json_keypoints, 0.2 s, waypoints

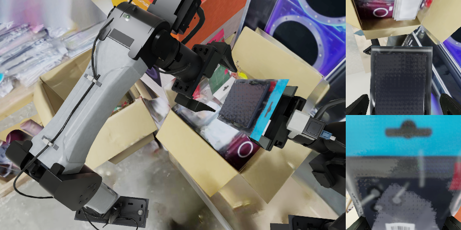R 212 -3 773, 21 93 30, 84 -33 43, 81. L 254 43 752, -4 -74 -67, 84 -39 37, 91. Camera -3 101 1200, 39 7 -92, 11 -99 -3
{"right": {"points": [186.2, -114.9, 737.0, 168.8, 13.4, 751.3, 254.2, -20.0, 794.8]}, "left": {"points": [258.4, 131.8, 833.4, 300.6, 21.8, 773.3, 206.9, 64.9, 731.6]}}

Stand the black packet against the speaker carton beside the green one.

{"right": {"points": [189.8, -123.5, 727.8, 181.1, 2.5, 747.3, 254.2, -28.9, 784.7]}, "left": {"points": [229.4, 157.2, 842.7, 267.6, 44.3, 785.0, 186.7, 100.2, 731.0]}}
